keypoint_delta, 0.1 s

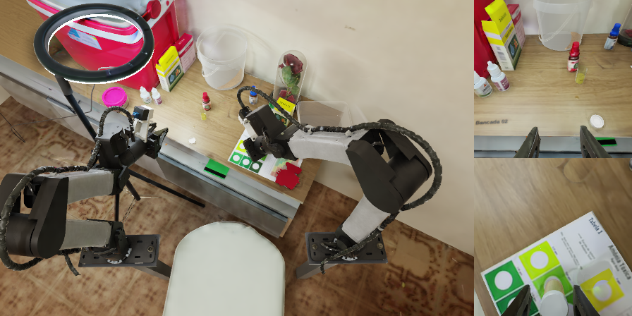R 39 787 453, -31 83 46, 83 0 56, 41. L -240 732 478, 42 38 82, 89 -1 -45, 39. Camera 827, -1 89 46, 100 1 0

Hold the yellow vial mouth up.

R502498497497499498504499503 L500500500496500502504500498
